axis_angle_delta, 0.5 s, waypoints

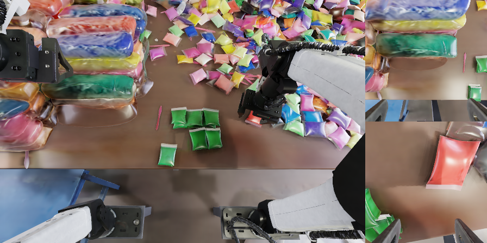R 296 -220 69, -4 1 -100, -33 -94 0, 65. L 273 264 309, 47 2 -88, 0 -100 -2, 94. Camera 53 -1 552, 43 0 -90, 0 -100 0

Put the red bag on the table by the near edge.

right position: 2.6 -3.7 -2.4; rotation: -0.04 -0.18 -0.98 5.8; gripper: 6.6
left position: 0.0 0.0 0.0
